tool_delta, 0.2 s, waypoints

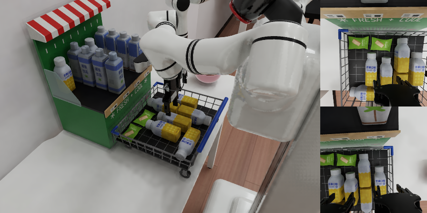R 91 623 867, 10 99 -6, 44 1 90, 54. L 45 629 725, 9 99 -5, 45 0 89, 55. Camera 783, 0 65 76, 100 0 0

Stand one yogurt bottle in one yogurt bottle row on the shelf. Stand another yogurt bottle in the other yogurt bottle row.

R497493504499497500499 L498502501500497500499
